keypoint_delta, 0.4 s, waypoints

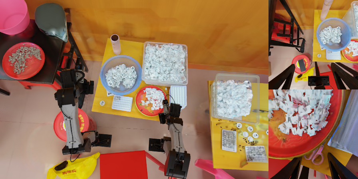R 220 1223 198, -7 94 33, 97 -1 24, 66. L -267 924 317, 4 87 50, 100 1 -9, 92. Camera 1238, 1 96 30, 100 -1 0

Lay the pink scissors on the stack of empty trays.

R500505495518501497480502489 L500500500
